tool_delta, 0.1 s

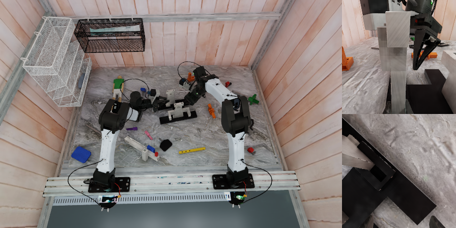R 96 905 608, -39 91 17, 59 10 80, 61. L -33 895 595, 98 1 21, 21 0 -98, 12. Camera 966, -1 87 49, 100 1 0

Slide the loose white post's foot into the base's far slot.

R500500500500500500499 L500500505501500500488
